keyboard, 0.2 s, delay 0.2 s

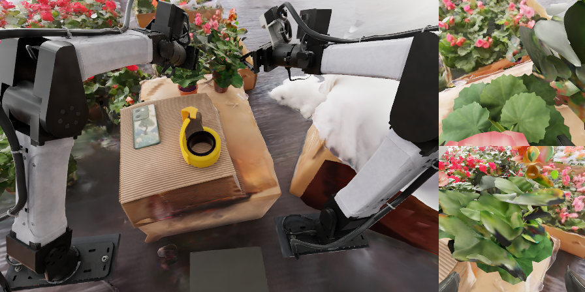R 124 334 591, -64 37 67, 73 0 69, 91. L -95 386 632, 17 59 79, 98 0 -21, 66. Camera 790, 4 82 58, 100 -5 0

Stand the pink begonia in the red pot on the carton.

L> a1 x2
